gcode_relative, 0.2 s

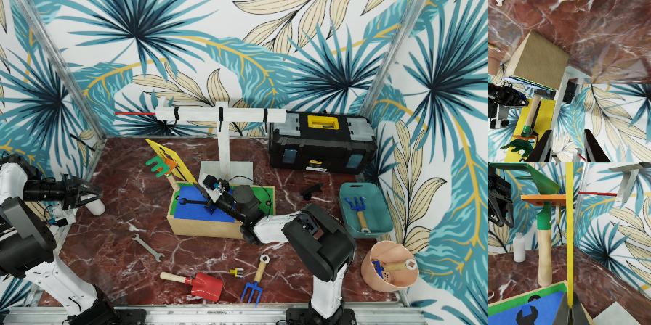R 349 69 208, 55 84 2, 82 -54 17, 4. L 321 371 199, 33 -74 -59, 78 56 -27, 33. Camera -108 -64 896, 62 -2 -78, 0 -100 2

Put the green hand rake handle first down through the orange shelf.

T1 G91 G1 X0.2 Y-12.0 Z0.4 A0.1 B0.0 C1.3 S0.0
T2 G91 G1 X0.0 Y0.0 Z0.0 A0.0 B0.0 C0.0 S34.4
